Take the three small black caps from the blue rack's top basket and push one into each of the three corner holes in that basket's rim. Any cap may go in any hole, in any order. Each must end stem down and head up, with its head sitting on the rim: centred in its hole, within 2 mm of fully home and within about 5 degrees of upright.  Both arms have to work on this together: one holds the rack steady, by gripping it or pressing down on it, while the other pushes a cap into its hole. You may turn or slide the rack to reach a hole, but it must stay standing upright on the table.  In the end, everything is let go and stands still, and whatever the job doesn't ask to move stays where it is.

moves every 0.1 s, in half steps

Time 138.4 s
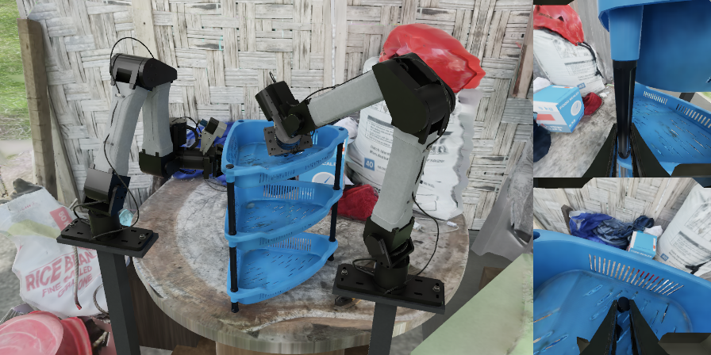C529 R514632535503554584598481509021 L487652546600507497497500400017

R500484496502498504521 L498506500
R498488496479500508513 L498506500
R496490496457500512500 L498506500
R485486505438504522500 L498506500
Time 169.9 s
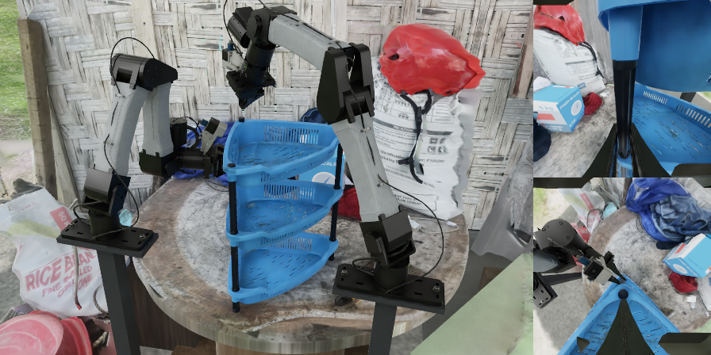C529 R486615548474589537581499559000 L488652547600507497497499400017

R493562511489500493500 L496506500
R493556509491500493500 L496506500
R495552508491500493500 L496506500
R495550508491500493500 L496506500
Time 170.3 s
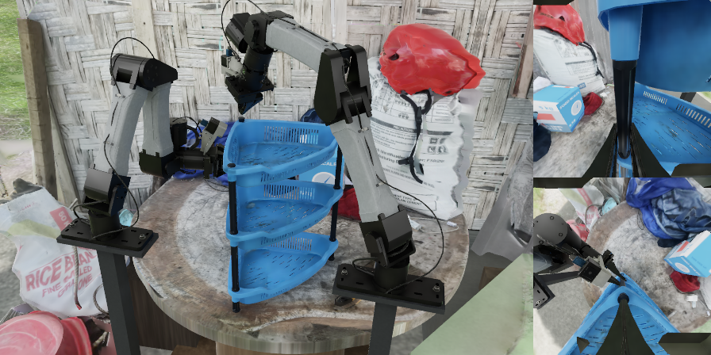C529 R485618548476590535581499559000 L488652547600507497497499400017

R495548506491500493500 L496506500
R497540506492500495500 L496506500
R497534506494500495500 L496506500
R498534504494500495500 L496506500
R498534504494500495500 L496506500
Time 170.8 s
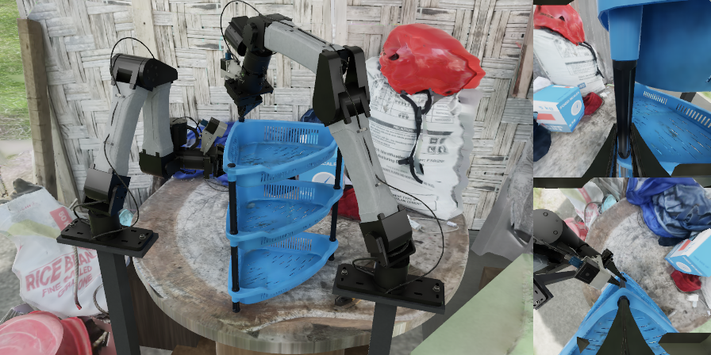C529 R485620548476591535581499559000 L488652547600507497497499400017

R498532504494500495500 L496506500
R500530502494500495500 L496506500
R500528502494500495500 L496506500
R500524500494500497500 L496506500
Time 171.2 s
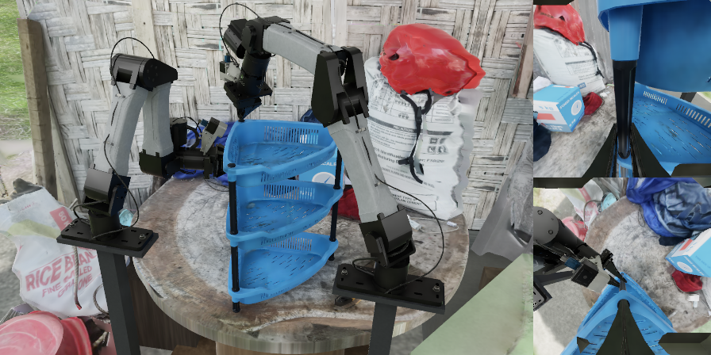C529 R485622549477591534581499559000 L488652547600507497497499400017

R500516500 L496504500
R500516498 L496504500
R500498498500500500514 L498500502500500502528
R500482500504500502510 L498496504500500502528
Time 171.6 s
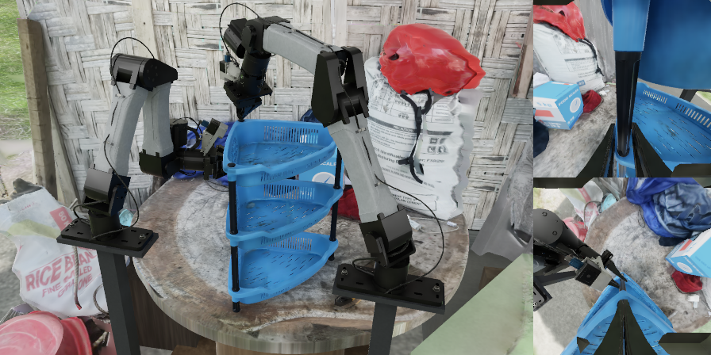C529 R484621549477591534581499559007 L487655547600509498499495400033

R500454498509500507521 L480490504504500504521
R500428498515500511514 L464472503514504503500
R500418498517500514513 L438456502522506506500
R502410500519500516506 L419440504532510505500
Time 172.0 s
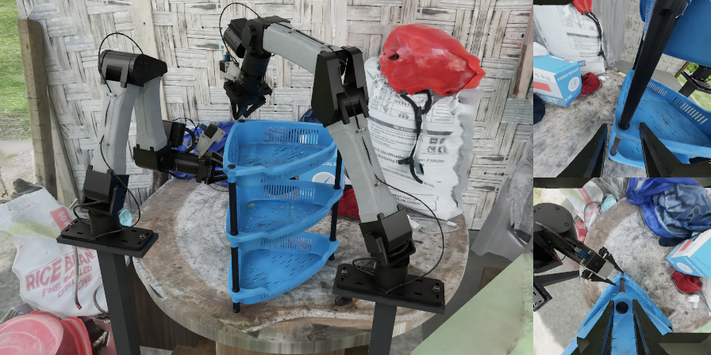C529 R484621549476591535581499559027 L480660547597522500505479402044

R502412500519500514500 L434434500540516498500
R500416498517500514500 L456432500549518489500
R500418496517500514500 L483436504548520485500
R502422496515500511500 L495438512542516484500
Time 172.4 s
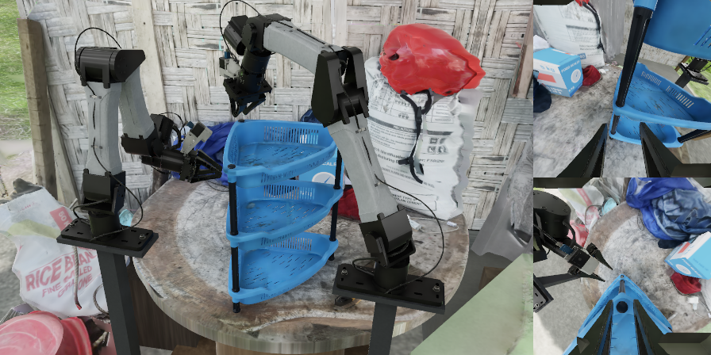C529 R484619550475590536581499559029 L472659545596527499504483402044

R505426494515500511500 L503438514538514482500
R505426494515500511500 L503438514532512481500
R505438494513500509500 L503442514528510483500
R502454496509500507500 L503442514526510484500
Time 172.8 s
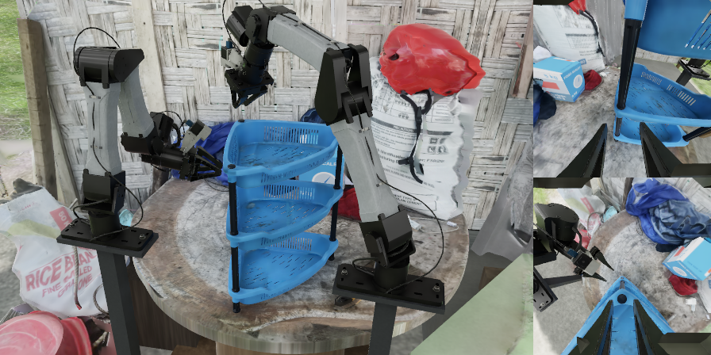C529 R484612549472587540581499559029 L472656546597525499501491400044

R500474500506500505500 L503452510519508486500
R500496502 L502468502511508489500
R500506502 L500486496503504494500
R498506500 L500494498
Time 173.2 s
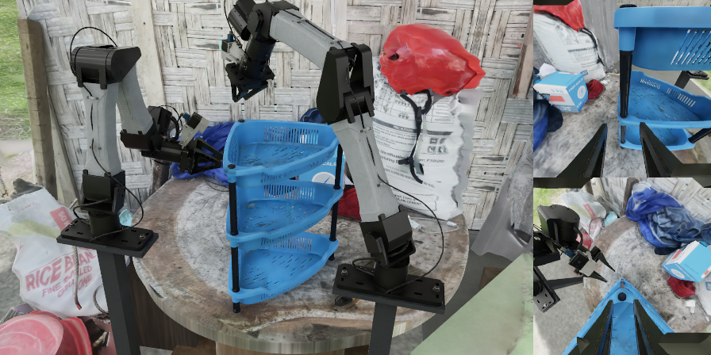C529 R484609549471586542581499559029 L473652547598520497497498400044

R498506500
R500506500
R500506500
R500506500
R500506500
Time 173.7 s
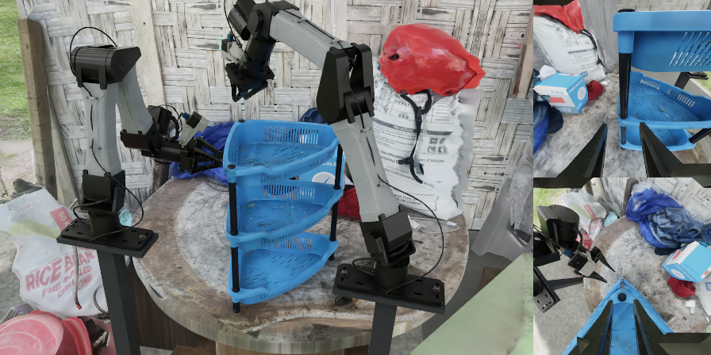C529 R484609549471586542581499559029 L473651547598520497497499400044

R500506500
R500506500
R500506500
R500506500
R500506500
R500506500
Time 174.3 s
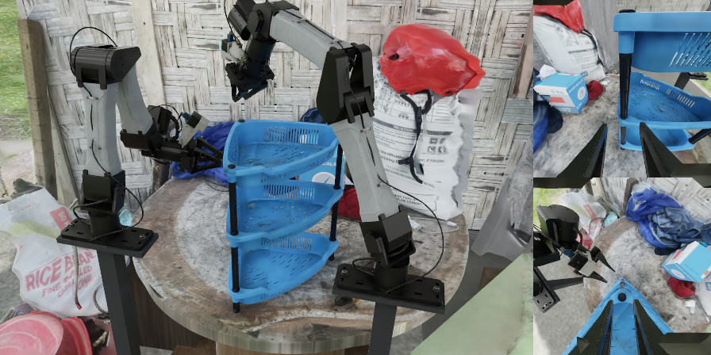C529 R484609549471586542581499559029 L473651547598520497497498400044

R500506500
R500506500
R500506500
R500506500
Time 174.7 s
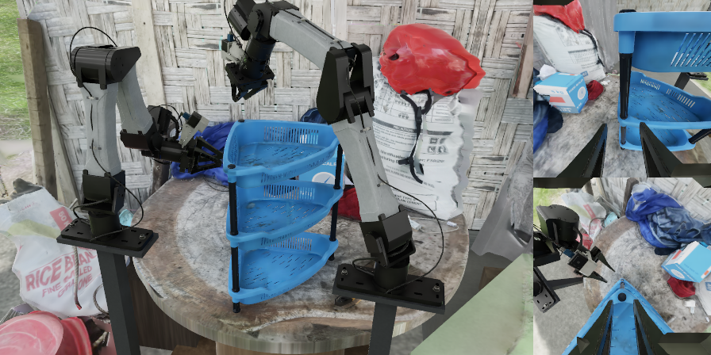C529 R484609549471586542581499559029 L473651547598520497497498400044

R500506500
R500506500
R500506500
R500506500
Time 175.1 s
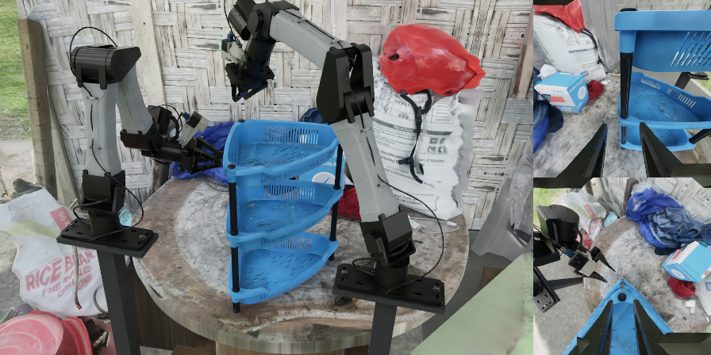C529 R484609549471586542581499559029 L473651547598520497498498400044

R500506500
R500504500
hold
hold
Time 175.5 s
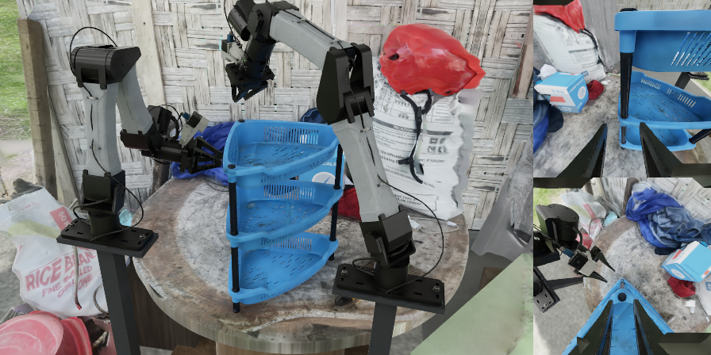C529 R484609549471586542581499559029 L473651547598520497498498400044

done
